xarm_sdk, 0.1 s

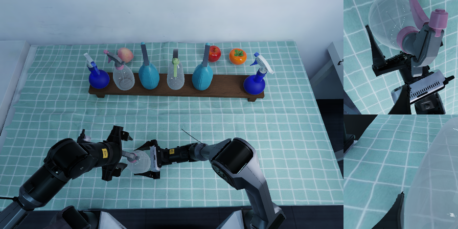R 205 122 51, -7 96 -28, 99 9 5, 83. L 194 129 238, 29 -28 -91, 91 -22 36, 71. Camera 22 -18 857, 43 1 -90, -1 -100 -2
right.set_servo_cartesian([205.5, 122.1, 50.8, 170.5, -73.5, 104.3])
right.set_gripper_position(703)
left.set_servo_cartesian([193.9, 128.5, 238.0, 158.8, 11.0, 72.2])
left.set_gripper_position(605)

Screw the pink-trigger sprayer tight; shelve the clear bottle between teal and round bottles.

right.set_servo_cartesian([205.4, 122.2, 50.8, 170.5, -73.5, 104.3])
right.set_gripper_position(357)
left.set_servo_cartesian([197.2, 129.9, 203.3, 167.0, 7.8, 75.4])
left.set_gripper_position(616)
